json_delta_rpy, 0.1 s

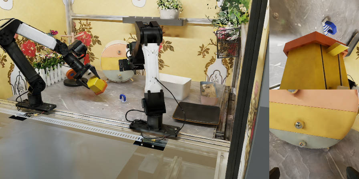R 449 -4 143, 73 55 -40, 61 -79 2, 94. L 182 81 118, 13 -69 -71, 39 -62 68, 68. Camera -887 -568 528, 87 34 -34, 37 -93 0

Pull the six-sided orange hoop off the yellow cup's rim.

{"right": {"position": {"x": -10.9, "y": -10.0, "z": 4.2}, "rotation": {"roll": -0.9, "pitch": -0.3, "yaw": 2.7}, "grip": 1.00}, "left": {"position": {"x": -0.2, "y": -1.2, "z": 1.9}, "rotation": {"roll": -0.4, "pitch": -2.4, "yaw": -1.4}, "grip": 0.61}}
